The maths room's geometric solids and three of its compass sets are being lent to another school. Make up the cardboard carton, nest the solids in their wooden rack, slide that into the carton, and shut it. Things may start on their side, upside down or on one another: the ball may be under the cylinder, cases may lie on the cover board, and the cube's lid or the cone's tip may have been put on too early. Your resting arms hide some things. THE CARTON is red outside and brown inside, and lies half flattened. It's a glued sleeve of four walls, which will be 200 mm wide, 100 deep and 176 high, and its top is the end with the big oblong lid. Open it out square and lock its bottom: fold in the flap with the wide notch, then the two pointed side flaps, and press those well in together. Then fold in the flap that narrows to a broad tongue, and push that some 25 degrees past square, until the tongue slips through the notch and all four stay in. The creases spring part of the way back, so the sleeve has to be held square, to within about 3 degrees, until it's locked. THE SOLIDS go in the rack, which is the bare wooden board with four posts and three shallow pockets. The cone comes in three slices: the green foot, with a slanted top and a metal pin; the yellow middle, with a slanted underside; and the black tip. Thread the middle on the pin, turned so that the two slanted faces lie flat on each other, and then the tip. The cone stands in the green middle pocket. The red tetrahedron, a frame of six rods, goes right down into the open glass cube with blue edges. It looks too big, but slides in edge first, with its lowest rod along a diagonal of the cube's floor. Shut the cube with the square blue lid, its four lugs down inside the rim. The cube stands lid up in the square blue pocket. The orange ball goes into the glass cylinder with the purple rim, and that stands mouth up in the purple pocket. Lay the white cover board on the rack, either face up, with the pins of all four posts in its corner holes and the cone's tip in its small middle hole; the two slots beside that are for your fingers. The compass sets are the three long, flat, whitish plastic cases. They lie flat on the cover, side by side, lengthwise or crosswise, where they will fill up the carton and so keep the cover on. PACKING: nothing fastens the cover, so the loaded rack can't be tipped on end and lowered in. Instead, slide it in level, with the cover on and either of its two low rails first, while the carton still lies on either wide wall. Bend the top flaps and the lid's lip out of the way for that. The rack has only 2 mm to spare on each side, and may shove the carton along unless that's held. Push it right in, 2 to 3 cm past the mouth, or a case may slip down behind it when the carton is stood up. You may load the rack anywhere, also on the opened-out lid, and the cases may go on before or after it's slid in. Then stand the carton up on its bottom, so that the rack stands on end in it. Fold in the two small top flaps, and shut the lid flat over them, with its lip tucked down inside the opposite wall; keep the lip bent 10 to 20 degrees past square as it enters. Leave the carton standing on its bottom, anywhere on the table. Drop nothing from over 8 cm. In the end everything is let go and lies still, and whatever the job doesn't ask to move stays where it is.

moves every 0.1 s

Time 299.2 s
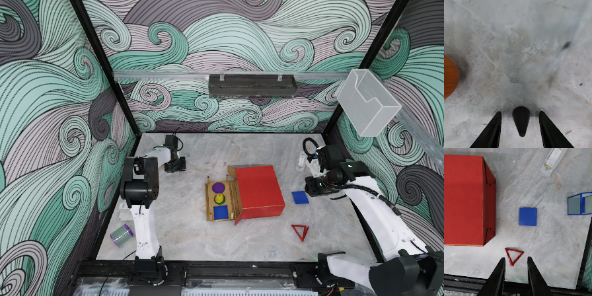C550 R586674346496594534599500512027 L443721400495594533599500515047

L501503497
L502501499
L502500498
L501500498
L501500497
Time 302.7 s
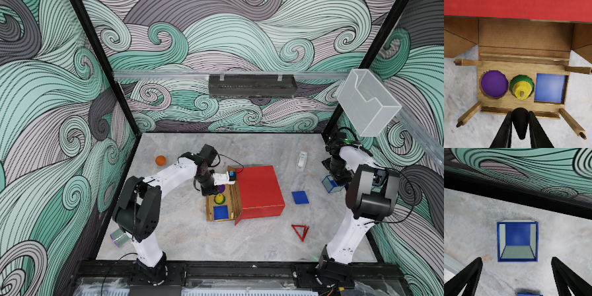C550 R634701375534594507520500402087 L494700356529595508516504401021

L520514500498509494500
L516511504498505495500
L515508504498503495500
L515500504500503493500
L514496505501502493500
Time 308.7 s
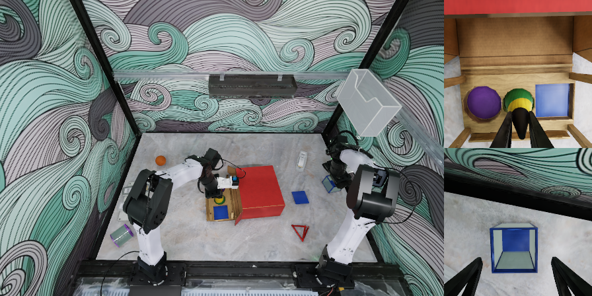C550 R636705375534594508519502402087 L498709356532595501508499400021

R507534506
R504529504
R503522503498498501500
R501514503
R501512502
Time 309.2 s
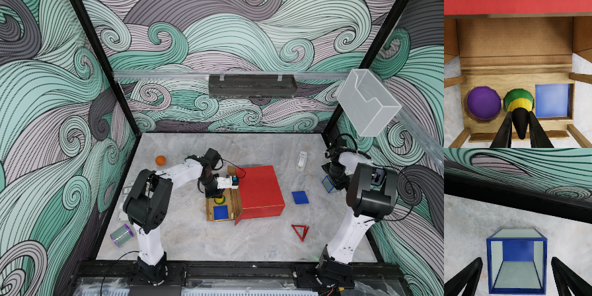C550 R637710376534594509519503402087 L498709356532595501508498400021

R500512500497499500500
R500512499497499500500
R500511499497499500500
R500508499
R500504499
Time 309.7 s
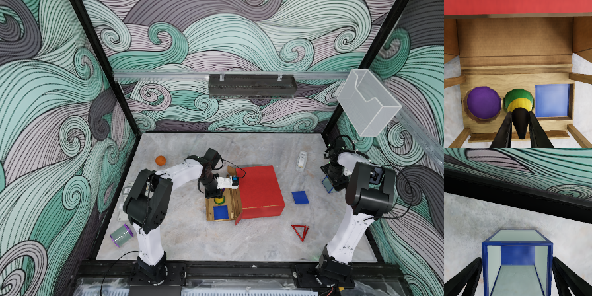C550 R637713376533594508520501402087 L498709356533595501508498400021

hold
hold
hold
R500500499499500500465 L501500500500501499514
R501500499499501500465 L501500500500501499514
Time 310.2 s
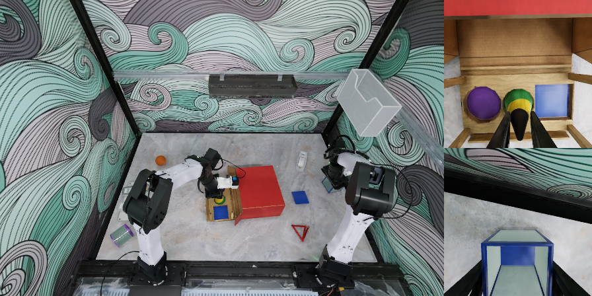C550 R637713376534594508520501402068 L499709356533594501508498400030

R501500500499501500481 L500500500500501500509
R500500500500500500490
R500500500500500500489
R501500500500500500489 L499499502
L499499502
L499499502
L500485503505500498500
L500471504508500496500
L500455504512500494500
L500442504516500492500
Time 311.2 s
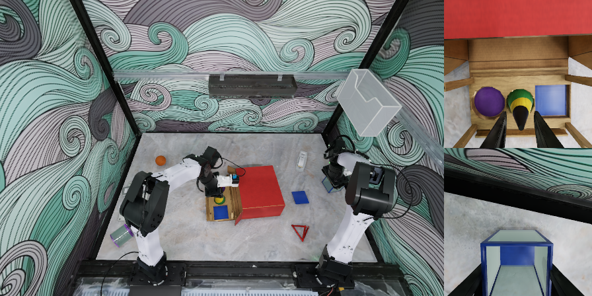C550 R637713376534594508520501402064 L499703357537593506508503400034

R501486501503500499490 L489445501512491494500
R501472502506500498490 L477456498507483497500
R501450503509500497490 L459470493498469500500
R502428504511500497490 L445480488493459502500
R502405506512500497490 L438484483490452503500
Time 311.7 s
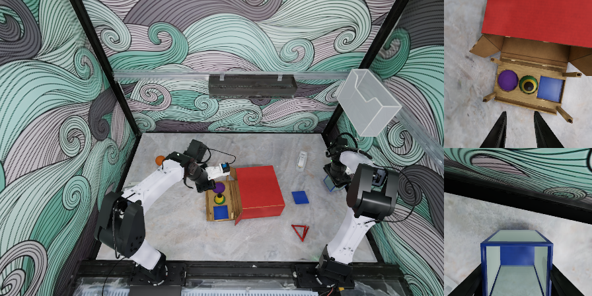C550 R637705376534593510520503402064 L489686357537590523535509407034

R502393507510500497490 L436484482489449503500
R491410501506495498490 L436484480490448502500
R480432492501489500490 L435486478490447501500
R463463485496480501490 L436487475491447500500
R451477488495473501490 L438487474492447500500
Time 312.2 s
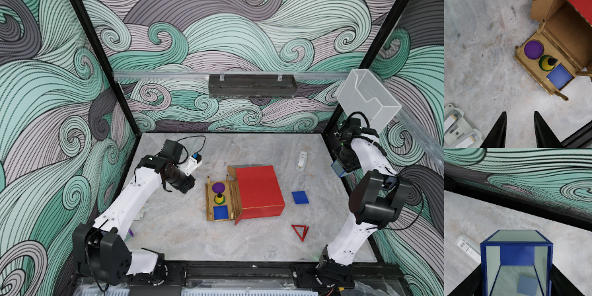C550 R634680378535592517530506405064 L466678353520592533583502444034

R436482494497463502490 L446490475493452500500
R428484494498457502490 L452492476494457500500
R424485494499453502490 L468496482496471501500
R422485494500451502490 L481498487498482501500
R422485493501451502490 L491499492499491502500
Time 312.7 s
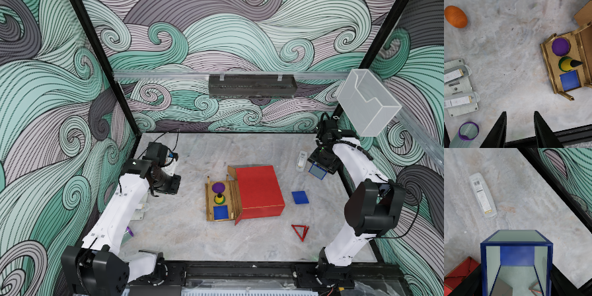C550 R606680375521595523575499434064 L453675348509594533598498480034

R422485493502450502490 L494499494500494502500
R423486491503450502490 L494499495501496502500
R423486489504450503490 L495498496501496502500
R422485488505451503490 L496499496501498502500
R421484487506451504490 L497501497
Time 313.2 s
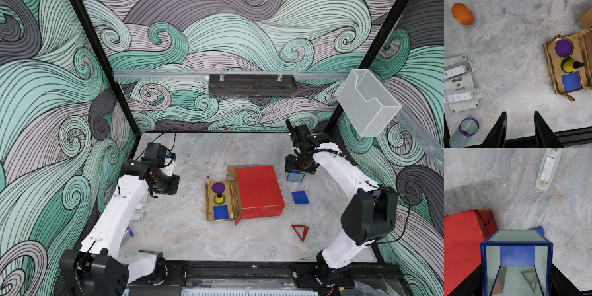C550 R579680371506596526599498485064 L452674347506594534599499484034

R421484485507450505490 L499502498
R422484483507450505490 L500503499
R422484481507450505490
R421483480507450506490
R421483479507450507490
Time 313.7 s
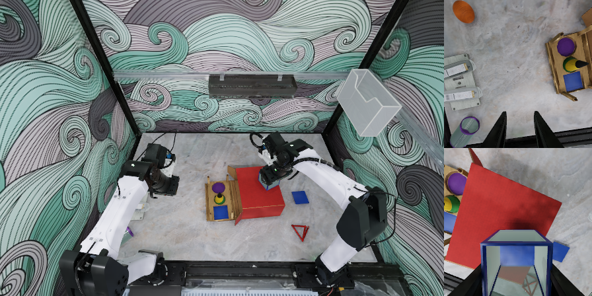C550 R547680362488596524586498551064 L452675346505594533599500485034

R420484480508450508490
R420486477508450508490
R420486475507450509490
R421484474507450510490
R423483472507451511490
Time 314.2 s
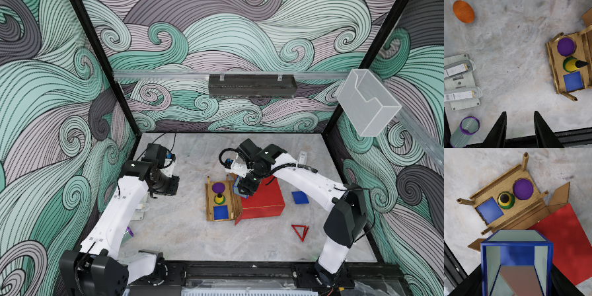C550 R522680353474595516546498589064 L452675346505594533599500485034

R433483473507456511490
R442483474506461511490
R452495478505468510490
R459506481504473510490
R470516486502481508490
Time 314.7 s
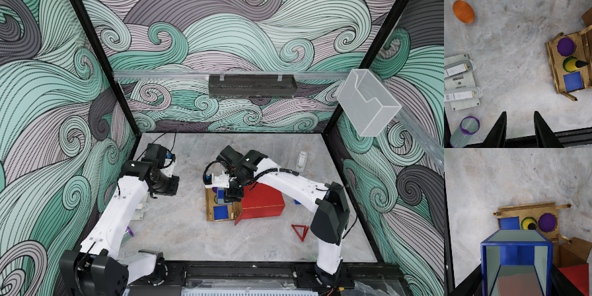C550 R503683344465594506500494600064 L452675346505594533599500485034

R478522490500488507490
R485523495498493505490
R486521496497495504490
R485509497498496505490
R486500496498497506490
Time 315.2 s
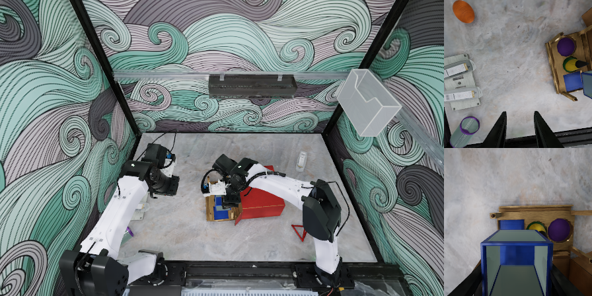C550 R501694343468595501494496600064 L452675346505594533599500485034

R488492495499497507490
R488490494499498507490
R488490494499498507490
R489490494499498507490
R490490494499498506490
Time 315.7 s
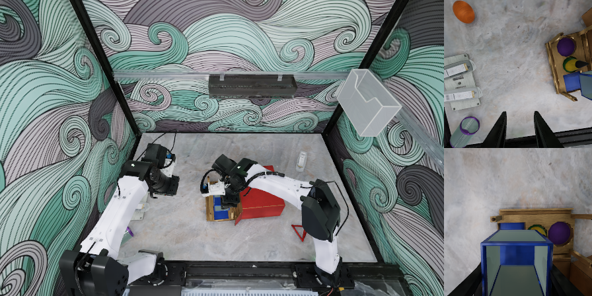C550 R500694343466594501493497600064 L452675346505594533599500485034

R493491495499498505490
R496492496500499503490
R499493498
R500494500
R501494500
